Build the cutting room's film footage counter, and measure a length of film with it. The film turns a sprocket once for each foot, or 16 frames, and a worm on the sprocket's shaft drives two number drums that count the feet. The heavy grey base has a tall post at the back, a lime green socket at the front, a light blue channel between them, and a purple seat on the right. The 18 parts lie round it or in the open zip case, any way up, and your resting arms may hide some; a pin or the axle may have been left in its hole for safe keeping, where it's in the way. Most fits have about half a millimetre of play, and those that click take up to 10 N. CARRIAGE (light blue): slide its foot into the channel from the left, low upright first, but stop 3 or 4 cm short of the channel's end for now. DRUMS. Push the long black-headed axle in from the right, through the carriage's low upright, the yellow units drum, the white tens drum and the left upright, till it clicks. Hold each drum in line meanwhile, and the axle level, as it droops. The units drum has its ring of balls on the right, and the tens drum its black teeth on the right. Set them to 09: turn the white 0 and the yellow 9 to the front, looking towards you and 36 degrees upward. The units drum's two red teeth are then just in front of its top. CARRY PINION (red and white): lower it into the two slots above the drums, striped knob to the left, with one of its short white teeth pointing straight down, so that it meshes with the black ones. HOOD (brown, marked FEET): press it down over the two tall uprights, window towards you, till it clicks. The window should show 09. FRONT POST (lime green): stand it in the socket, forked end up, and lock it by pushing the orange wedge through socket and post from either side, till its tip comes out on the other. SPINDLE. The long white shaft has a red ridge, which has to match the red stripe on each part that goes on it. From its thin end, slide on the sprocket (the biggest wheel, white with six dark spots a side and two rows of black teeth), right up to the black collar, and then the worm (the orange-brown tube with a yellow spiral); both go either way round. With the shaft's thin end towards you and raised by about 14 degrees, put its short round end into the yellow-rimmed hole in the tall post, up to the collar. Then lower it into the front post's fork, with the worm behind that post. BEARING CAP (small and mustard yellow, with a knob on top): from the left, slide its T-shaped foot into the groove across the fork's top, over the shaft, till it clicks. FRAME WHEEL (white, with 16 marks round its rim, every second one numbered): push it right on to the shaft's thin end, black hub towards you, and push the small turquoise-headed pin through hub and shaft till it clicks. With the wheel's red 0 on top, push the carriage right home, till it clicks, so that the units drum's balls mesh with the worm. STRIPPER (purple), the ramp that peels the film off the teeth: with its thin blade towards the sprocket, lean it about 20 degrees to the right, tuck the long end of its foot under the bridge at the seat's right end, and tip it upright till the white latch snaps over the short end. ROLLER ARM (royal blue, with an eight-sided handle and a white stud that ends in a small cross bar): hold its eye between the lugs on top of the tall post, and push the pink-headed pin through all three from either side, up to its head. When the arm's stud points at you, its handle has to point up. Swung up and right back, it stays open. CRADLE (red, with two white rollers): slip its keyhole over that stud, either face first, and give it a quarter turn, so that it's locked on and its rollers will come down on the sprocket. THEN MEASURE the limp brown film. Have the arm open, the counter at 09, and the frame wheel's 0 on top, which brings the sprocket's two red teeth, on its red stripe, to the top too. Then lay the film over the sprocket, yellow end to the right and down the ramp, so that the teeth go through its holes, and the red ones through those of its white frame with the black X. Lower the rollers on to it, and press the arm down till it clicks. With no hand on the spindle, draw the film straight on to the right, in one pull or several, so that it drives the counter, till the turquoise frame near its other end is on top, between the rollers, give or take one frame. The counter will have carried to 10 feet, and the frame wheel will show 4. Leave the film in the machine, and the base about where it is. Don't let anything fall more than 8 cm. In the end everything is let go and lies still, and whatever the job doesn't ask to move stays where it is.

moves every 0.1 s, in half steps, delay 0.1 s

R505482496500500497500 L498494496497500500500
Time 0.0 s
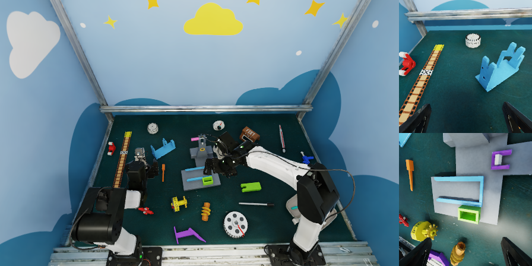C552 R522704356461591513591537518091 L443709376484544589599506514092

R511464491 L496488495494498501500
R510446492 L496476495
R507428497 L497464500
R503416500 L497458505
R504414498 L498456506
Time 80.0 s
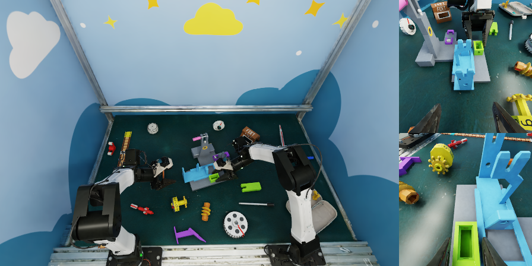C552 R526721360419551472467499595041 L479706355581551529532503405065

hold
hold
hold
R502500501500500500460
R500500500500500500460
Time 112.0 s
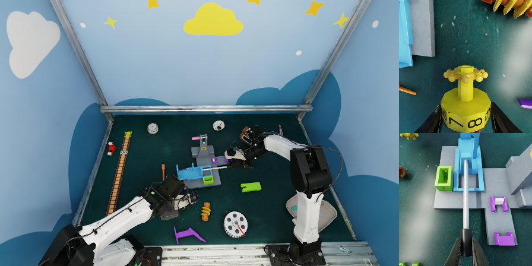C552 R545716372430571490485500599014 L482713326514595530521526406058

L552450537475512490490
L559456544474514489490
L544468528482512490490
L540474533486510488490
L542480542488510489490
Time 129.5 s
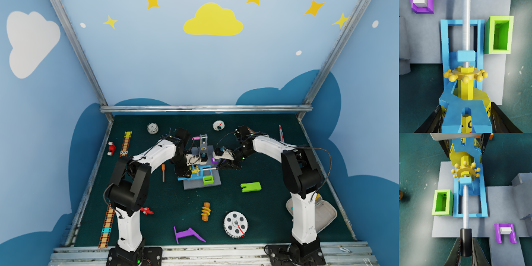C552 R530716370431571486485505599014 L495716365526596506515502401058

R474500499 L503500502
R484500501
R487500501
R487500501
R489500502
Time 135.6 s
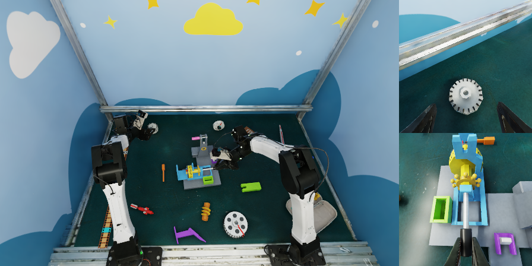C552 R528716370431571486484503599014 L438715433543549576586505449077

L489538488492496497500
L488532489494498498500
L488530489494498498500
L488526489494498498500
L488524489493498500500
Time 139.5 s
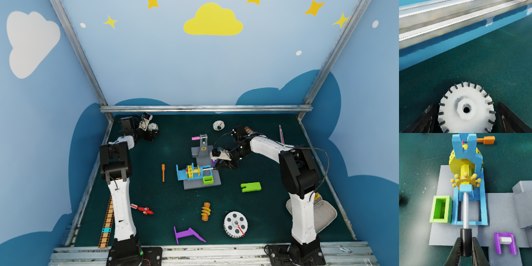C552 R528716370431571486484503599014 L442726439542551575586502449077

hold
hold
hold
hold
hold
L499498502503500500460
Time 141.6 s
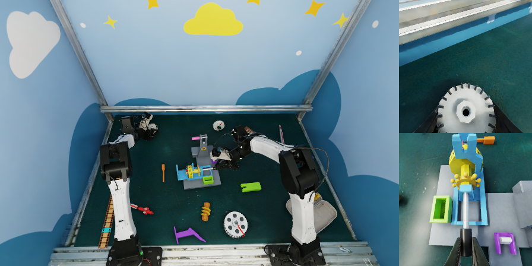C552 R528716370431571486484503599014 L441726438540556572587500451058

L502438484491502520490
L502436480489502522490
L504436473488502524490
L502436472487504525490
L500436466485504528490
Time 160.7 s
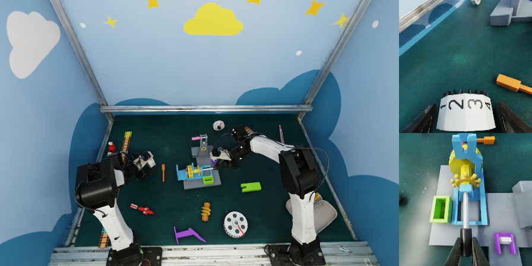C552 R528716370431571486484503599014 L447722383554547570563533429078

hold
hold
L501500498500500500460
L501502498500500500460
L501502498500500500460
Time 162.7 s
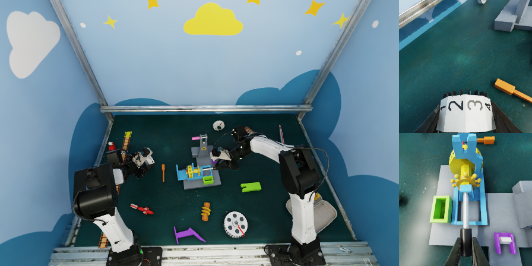C552 R528716370431571486484503599014 L448717381549554568571522433057

L491484496468466490490
L490482498468466490490
L490480498471466489490
L491482496471466489490
L490482493471466489490
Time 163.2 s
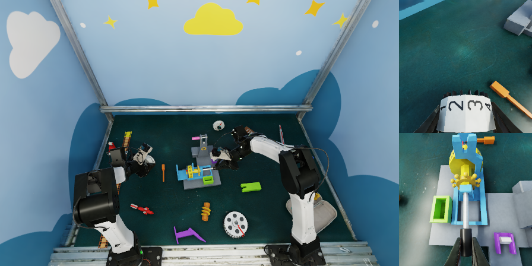C552 R528716370431571486484503599014 L448718379540565564583504444057

L490482493473468490490
L492480494474468492490
L492480494473468493490
L492480494473468493490
L490480493474468492490
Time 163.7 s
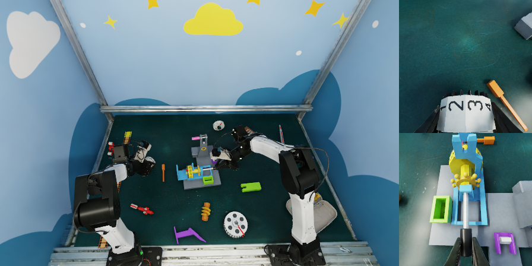C552 R528716370431571486484503599014 L448718377533575557591491460057

L491480491474468492490
L492480490474468492490
L494478491474470492490
L492478490474470492490
L492480490473470493490
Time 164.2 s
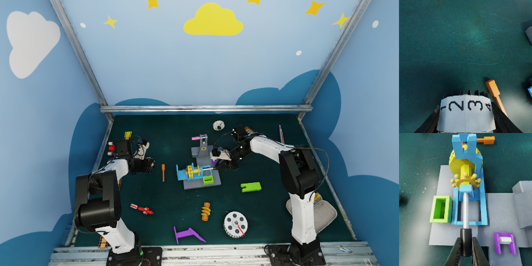C552 R528716370431571486484503599014 L448717376528582549596480478057

L495486487473470493490
L496490485471470492490
L495494482469468493490
L494496484469468493490
L495500482467468491490
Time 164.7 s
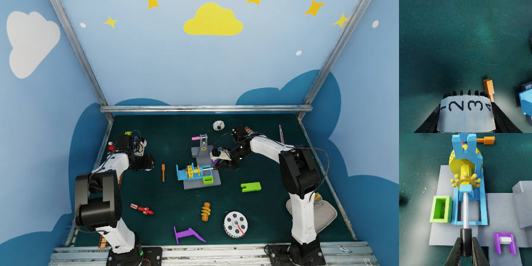C552 R528716370431571486484503599014 L448715375525588541597474498057

L495504479467468491490
L496504478465468490490
L496502478464470492490
L498500479464470492490
L497500476464468492490
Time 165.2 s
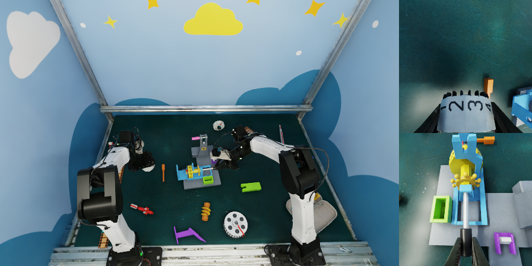C552 R528716370431571486484503599014 L448716373524593529593470519057

L498500474464468492490
L498500472463468491490
L495500472463468491490
L496500470463466491490
L496500470460466491490
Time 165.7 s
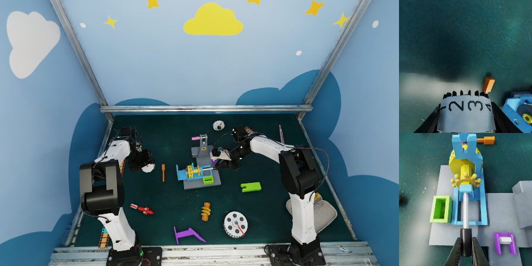C552 R528716370431571486484503599014 L448716372526595516586470541057

L497500469458466490490
L497498469458466490490
L500498466458464487490
L501498464458464487490
L500496466456462486490
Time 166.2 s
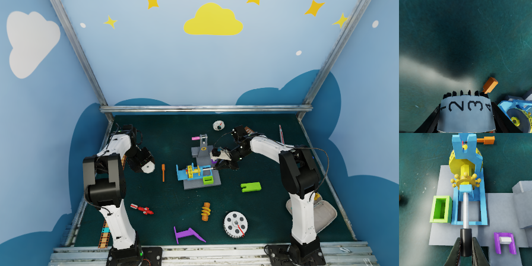C552 R528716370431571486484503599014 L448717370529596502576476561057

L498496464454460485490
L498496464454460485490
L501496464452460485490
L501496467452460485490
L500496468453460484490
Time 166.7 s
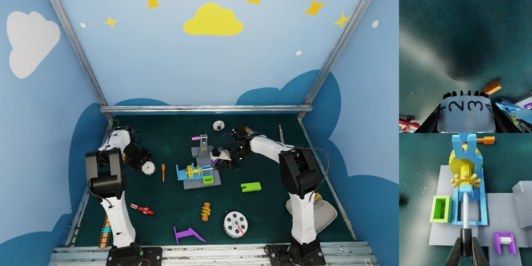C552 R528716370431571486484503599014 L448718370536593490559486579057

L496498475460466487490
L494498481468472490490
L495496487475478490490
L498498482479484492490
L498502474480488493490
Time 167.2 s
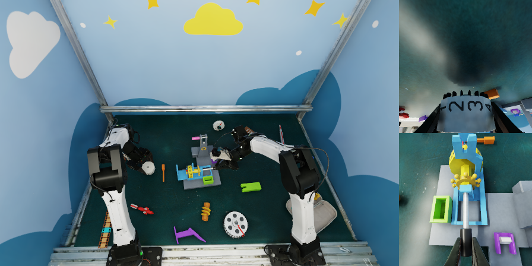C552 R528716370431571486484503599014 L448721371541590485547493588058

L499504470482492495490
L500508468482494495490
L499510467482494495490
L499510467482494495490
L499508470483494493490
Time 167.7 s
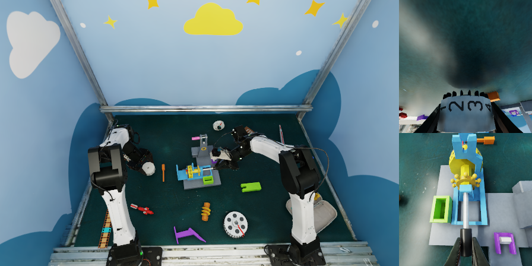C552 R528716370431571486484503599014 L448722370542589483546495589058

L500504473485494494490
L498502474486494495490
L498500474486494495490
L498500474486494495490
L497498476486496495490
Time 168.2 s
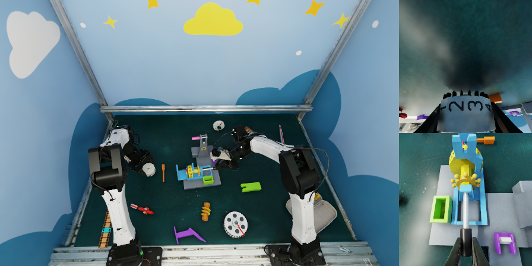C552 R528716370431571486484503599014 L448723369543589482545496589058

L501498478488498496490
L502498484491500499490
L503496492
L502496497
hold
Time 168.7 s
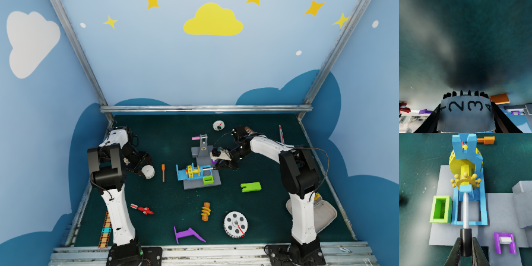C552 R528716370431571486484503599014 L447723366545587478544500590058

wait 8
L498506503
L498510503
L498512503
L499518502501500498490
L499524502
L500522500
L501520498
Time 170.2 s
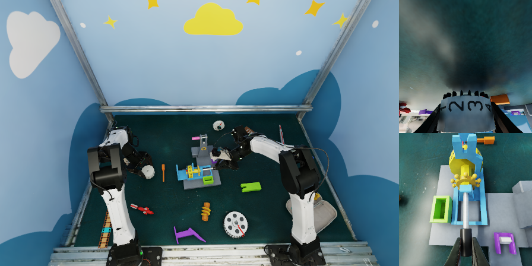C552 R528716370431571486484503599014 L447723367545587478544500590058

L501516498
L501514498
L501514498
L501510498
L500506500
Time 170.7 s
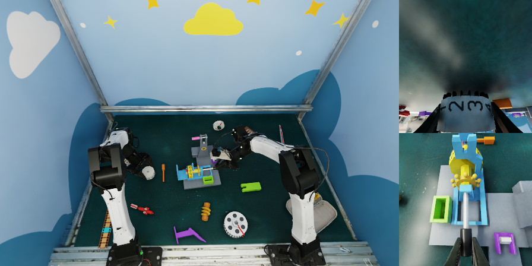C552 R528716370431571486484503599014 L448725366545587478544500590058

hold
hold
hold
hold
L500498493496502499514
L500496486491502499510
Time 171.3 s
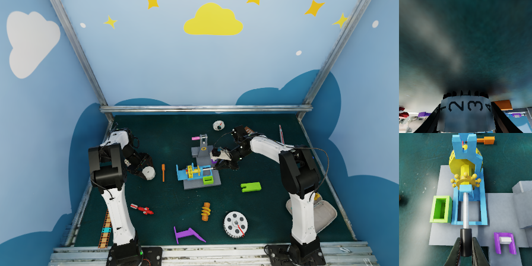C552 R528716370431571486484503599014 L448725366545586478544500590058

L494480488491502499509
L485464494493502500500
L473452510500500503500
L466448520504500505500
L470458518508504510510
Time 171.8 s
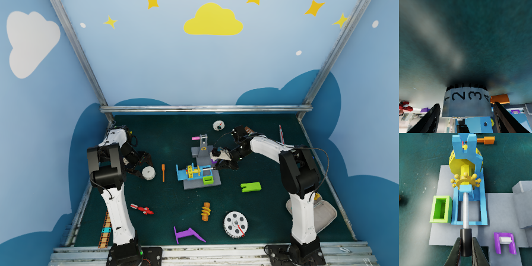C552 R528716370431571486484503599014 L445721368546586478544499590068

L474466516510506514510
L484478506512510518507
L486476502515510523500
L490474503520512527500
L493470507525512527500
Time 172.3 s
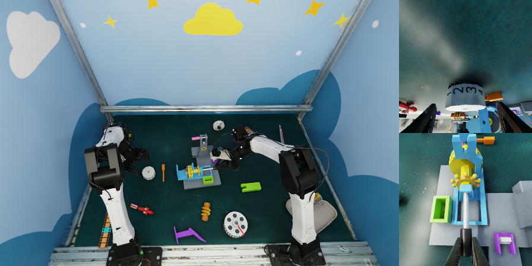C552 R528716370431571486484503599014 L442720368540590481546499589078

L496470512528514527500
L495474514528514527500
L494478513526512528500
L492478514528512530500
L494476515529512528500
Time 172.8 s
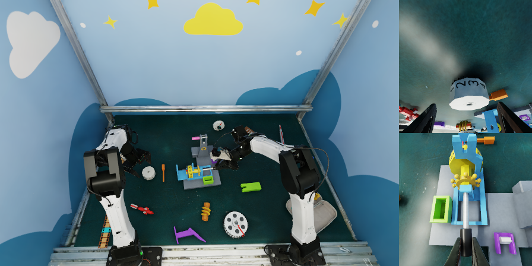C552 R528716370431571486484503599014 L443718367528595488553495585078

L493476517531512529500
L495476518531512529500
L495476518531512529500
L493474520531510529500
L493474520531510529500
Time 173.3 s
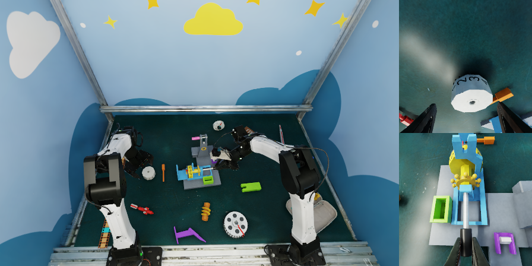C552 R528716370431571486484503599014 L445718365516599497560493580078

L492474521531510529500
L493474520531510529500
L492474521532510527500
L493472520532510527500
L494470523532510527500
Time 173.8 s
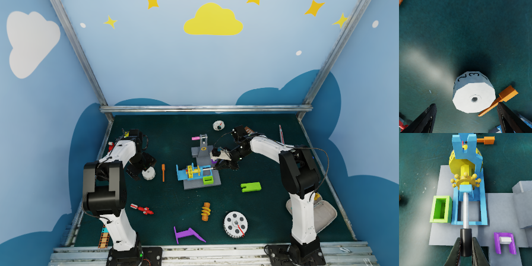C552 R528716370431571486484503599014 L446718363505600506565492575078

L496470524532510527500
L496470524534510529500
L496470524534510529500
L496468524534510529500
L495468528534508529500
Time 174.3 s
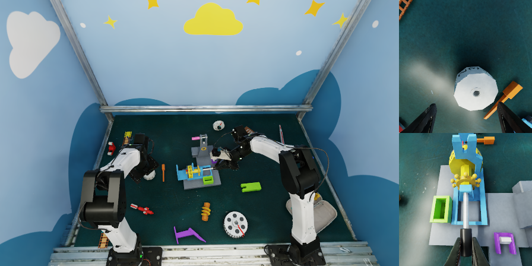C552 R528716370431571486484503599014 L447718362494598516572493569078

L493468527535508527500
L494466525533508526500
L494464525535508527500
L496462527535508527500
L496464527535508527500
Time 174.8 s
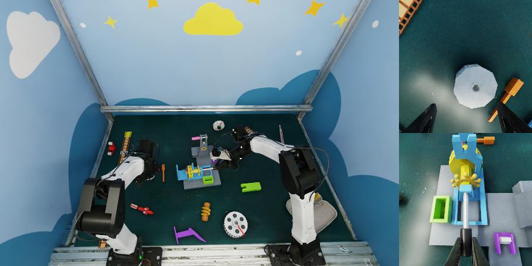C552 R528716370431571486484503599014 L448718360485595527577494563078

L496462527536508525500
L496462529536506525500
L496460529536506525500
L498458530536506525500
L498460528537506524500
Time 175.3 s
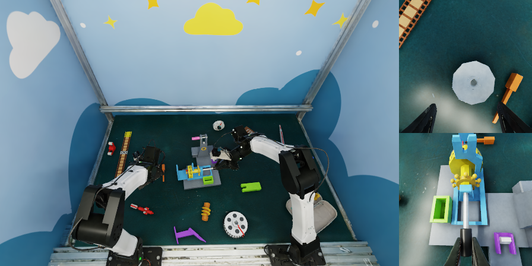C552 R528716370431571486484503599014 L449719359477590537582497557078

L498458528537506524500
L498458528537506524500
L499456529537506524500
L499456529538506522500
L499456529537506521500
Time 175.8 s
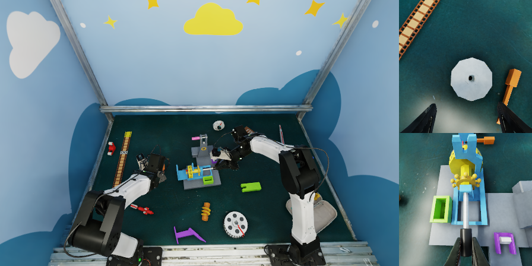C552 R528716370431571486484503599014 L450719358470583548586501551078

L498456528535504520500
L499458526530504516500
L499460522528502512500
L499460522525500510500
L498460523524500507500
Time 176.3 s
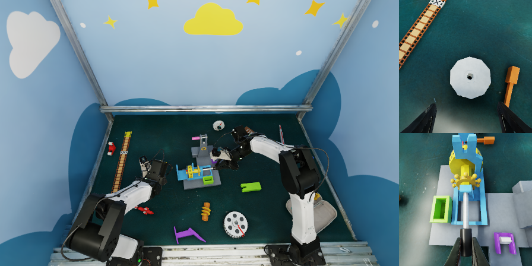C552 R528716370431571486484503599014 L450719357467577554588505547078

L500460524523498506500
L498460523521498505500
L498460523519496504500
L498462523519496504500
L501466520518498503500
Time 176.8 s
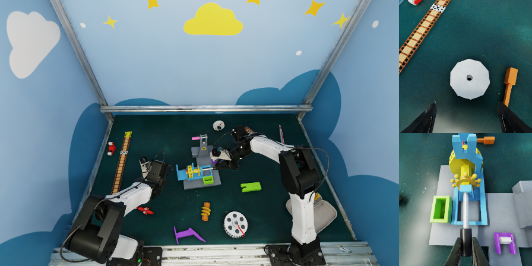C552 R528716370431571486484503599014 L450717358466574557588504547078

L501476516513498502500
L500488510506498502500
L499496504
hold
hold
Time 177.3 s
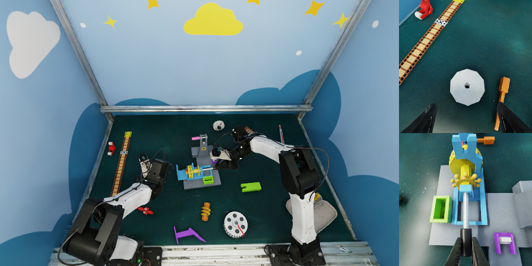C552 R528716370431571486484503599014 L450714360464570561587503549078

hold
L499508519502502497500
L497514532507502497500
L497516532507502497500
L494518530504502498500
L492518526
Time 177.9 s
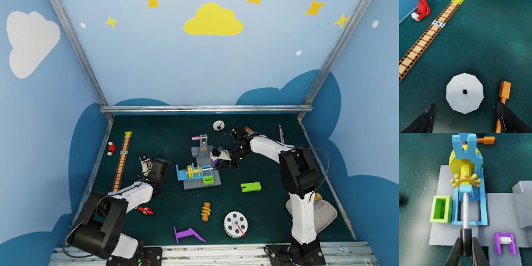C552 R528716370431571486484503599014 L450716364464569563588502548078

L489522522
L492520519498502496500
L498514513
L498514510
L496514509498502496500
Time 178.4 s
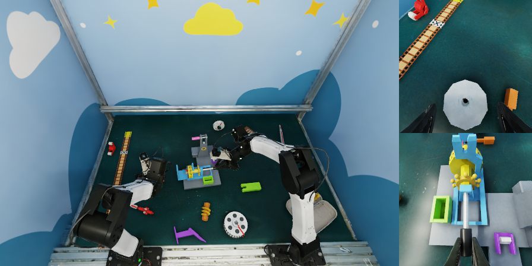C552 R528716370431571486484503599014 L448719366463569562587503548078

L493518510
L491522509497500498500
L494516508
L497510508
L498504506
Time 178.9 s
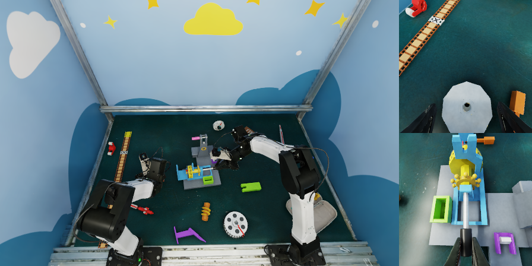C552 R528716370431571486484503599014 L447722367462570561587504549078

L498504506
L498504503
L498506503
L500506503
L502504501
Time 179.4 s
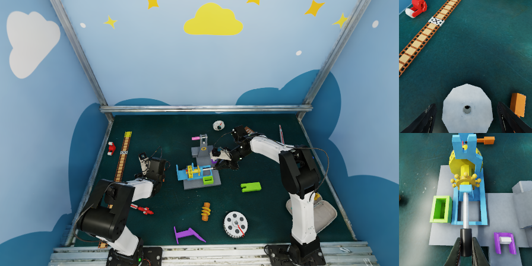C552 R528716370431571486484503599014 L446722367463570561587503549078

hold
hold
hold
L499498502500500500460
L499498502500500500460
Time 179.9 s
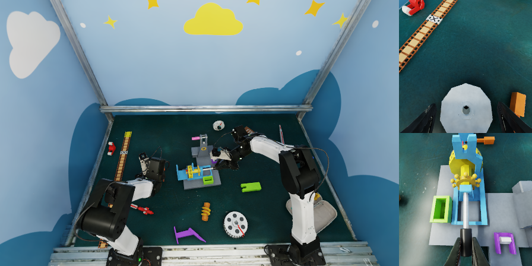C552 R528716370431571486484503599014 L447723367464570561588503548060

L500500500500500500460
L498500499500500500460
L498500499500500500460
L500500500500500500460
hold
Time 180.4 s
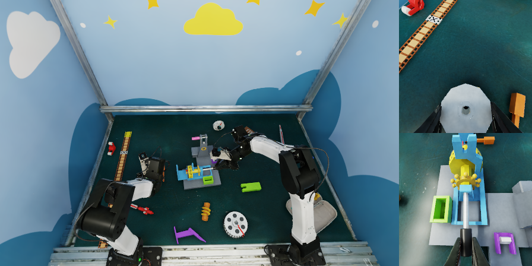C552 R528716370431571486484503599014 L447723367464571561588503548057

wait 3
L499490492496500502490
L498482486492500501490
L499470487493498500490
L501460488
L502464490495496494490
L502472487492492490490
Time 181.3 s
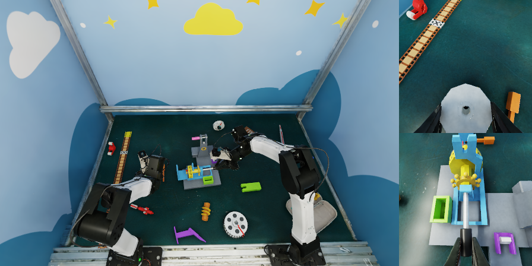C552 R528716370431571486484503599014 L447718367464572560588504548057

L505478486489490485490
L504482483488488482490
L507482480488484479490
L509482477486484478490
L513478478486482475490
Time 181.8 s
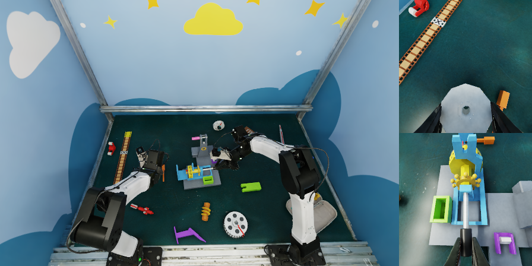C552 R528716370431571486484503599014 L448713367468578554585498553057

L517476480485480472490
L520476475485478470490
L522478472480478469490
L526480467478476465490
L530476467475474463490
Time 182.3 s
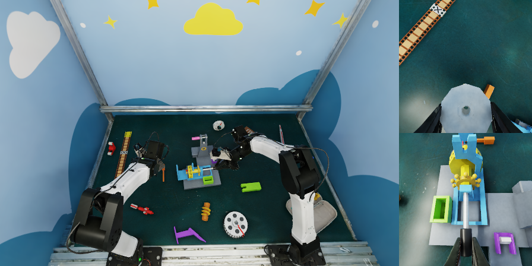C552 R528716370431571486484503599014 L452707367477586546578488562057

L537476468474472460490
L540480467471472458490
L543484467468470458490
L544484465467470457490
L546482466468470458490
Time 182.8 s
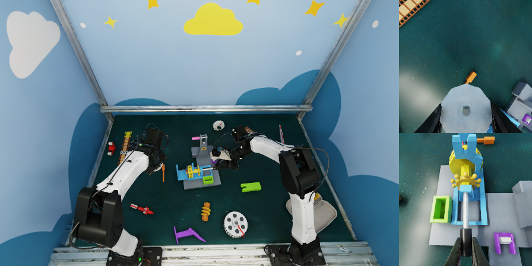C552 R528716370431571486484503599014 L460699367493593535563477574057

L544482465468472458490
L544484465468472458490
L546484466468472458490
L547484467468472458490
L548482470468472455490
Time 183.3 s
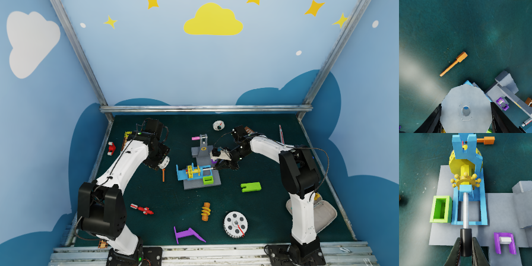C552 R528716370431571486484503599014 L468693366512596525545472585057

L548482473468472455490
L547482475468472455490
L552482475468474455490
L552482475469474454490
L552482478469472454490
